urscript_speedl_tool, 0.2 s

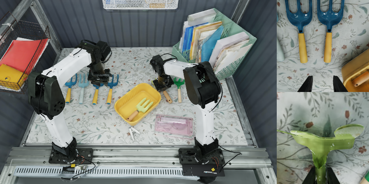R 124 821 572, 9 98 17, 93 -14 34, 17. L -204 702 525, 0 100 7, 100 0 -2, 31. Camera 840, -2 83 56, 100 3 0

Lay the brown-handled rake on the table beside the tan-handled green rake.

speedl(in_tool([0.003, 0.000, 0.001, 0.00, -0.02, -0.01]), a=5) # right
rq_move(166) # right
speedl(in_tool([0.000, 0.000, 0.000, 0.00, 0.00, 0.00]), a=5) # left
rq_move(165) # left
